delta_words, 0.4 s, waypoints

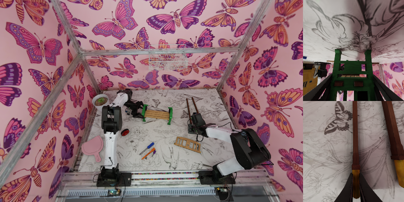R 292 870 447, 1 87 49, 100 1 -5, 14. L -75 822 560, 71 70 -10, 14 0 99, 80. Camera 887, -1 77 64, 100 2 0

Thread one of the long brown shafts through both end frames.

R right 39 up 34 near 30 ccw 11 close 14 L right 0 close 41
